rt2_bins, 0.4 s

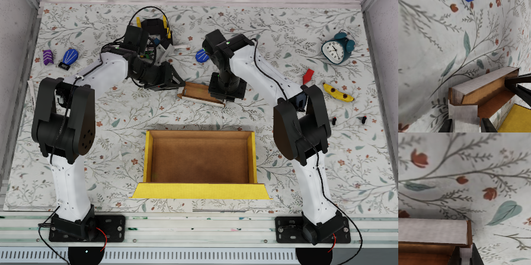R 380 -74 21, -6 0 -100, -22 -98 2, 8. L 422 69 41, 5 -73 -68, -17 -68 72, 25. Camera -6 11 867, 31 -1 -95, 1 -100 1

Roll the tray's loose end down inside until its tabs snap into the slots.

0 128 128 128 128 128 128 252 128 128 128 128 128 128 184
